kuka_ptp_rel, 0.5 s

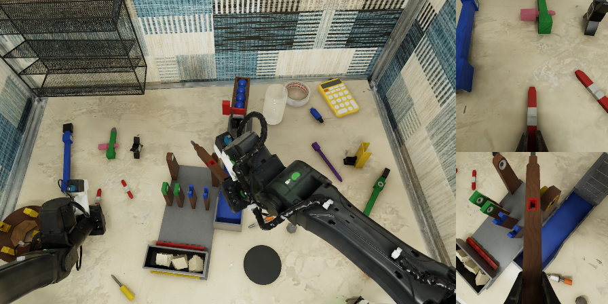R joints 39 85 74 -47 -1 11, 291 -64 186, 39 35 -85, 50 -86 -12, 18. L joints 1 83 17 22 1 1, 320 310 14, 72 0 -70, 0 -100 0, 9. Camera 19 -46 827, 49 -2 -87, -5 -100 -1

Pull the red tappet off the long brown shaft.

R: GRIP(0.0)
L: PTP_REL {A1 0.20, A2 0.22, A3 0.02, A4 0.20, A5 0.15, A6 0.14}
L: GRIP(0.0)
